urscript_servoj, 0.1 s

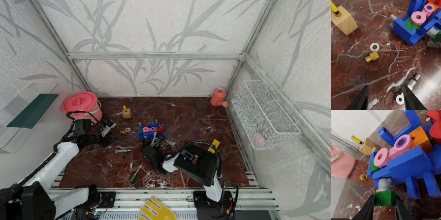R joints 61 115 45 45 32 63, 302 65 53, 83 42 -36, 5 -71 -71, 30. L joints 5 71 44 -31 28 38, 303 255 118, 51 -42 -75, -64 -77 0, 46. Camera -53 -57 797, 64 0 -77, 0 -100 0
servoj([1.0713, 2.0130, 0.7856, 0.7791, 0.5547, 1.1052]) # right
rq_move(173) # right
servoj([0.0890, 1.2361, 0.7692, -0.5492, 0.4849, 0.6559]) # left
rq_move(131) # left

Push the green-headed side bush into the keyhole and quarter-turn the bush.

servoj([1.0641, 2.0159, 0.7887, 0.7790, 0.5446, 1.1006]) # right
rq_move(201) # right
rq_move(133) # left
